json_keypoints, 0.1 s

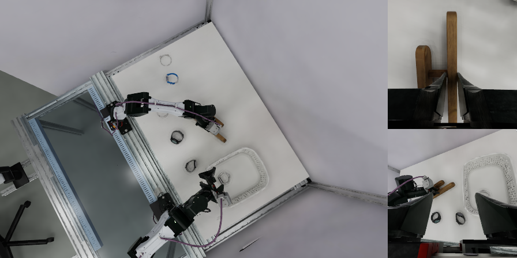R 302 -240 350, 93 9 -36, -6 -93 -37, 85. L 416 -7 56, 24 -64 -73, -94 -35 0, 20. Camera 246 -106 1397, 7 10 -99, 86 -51 1
{"right": {"points": [190.4, -250.8, 394.0, 304.8, -191.8, 369.8, 298.7, -289.2, 331.1]}, "left": {"points": [386.6, 70.1, 142.7, 397.2, -14.1, 55.5, 434.5, 0.0, 55.6]}}

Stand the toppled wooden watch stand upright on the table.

{"right": {"points": [190.4, -250.9, 394.1, 304.8, -191.8, 369.9, 298.7, -289.2, 331.2]}, "left": {"points": [383.1, 73.8, 182.6, 399.4, -6.6, 94.0, 424.1, 3.7, 93.3]}}
